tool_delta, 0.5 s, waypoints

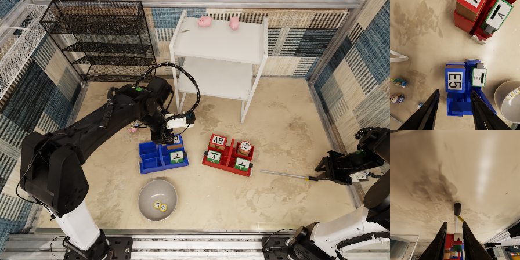R 437 696 234, -28 96 5, -18 0 -98, 29. L -96 621 351, 26 96 8, 19 3 -98, 52. Camera 744, -1 86 52, 100 1 0

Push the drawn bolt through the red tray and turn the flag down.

R512504528501500498499 L500500500500500500499
